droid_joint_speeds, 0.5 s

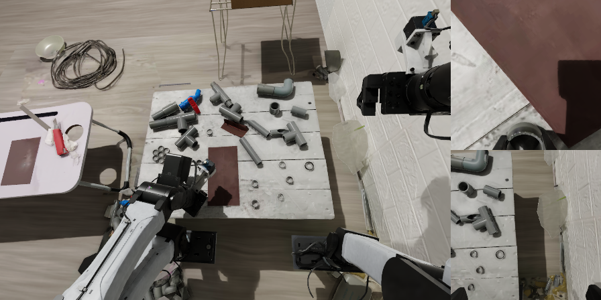R joints -12 77 97 -84 -6 -11, 273 -254 306, 45 1 -89, 0 -100 -1, 95. L joints -11 48 19 -46 6 23, 141 166 17, 22 -15 -96, -57 -82 0, 28. Camera 0 0 700, 39 12 -91, 5 -99 -11

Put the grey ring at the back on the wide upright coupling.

[0.00, 0.00, 0.00, 0.00, 0.00, 0.00, 0.00, -0.19, 0.61, 0.46, 0.16, -0.04, -0.20, 0.73]
